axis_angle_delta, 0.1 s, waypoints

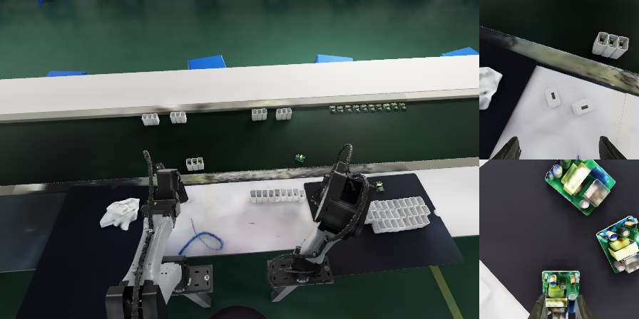R 247 -348 34, 16 -10 -98, -51 -86 1, 25. L 269 232 178, 62 22 -75, 33 -94 -1, 66. Camera -157 8 984, 56 -3 -83, -7 -100 -1

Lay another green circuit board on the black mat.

right position: 0.7 -0.6 -0.3; rotation: -0.04 -0.73 -0.68 0.7; gripper: 0.0
left position: 0.0 -0.1 0.0; rotation: 0.49 -0.60 0.64 0.1; gripper: 6.7
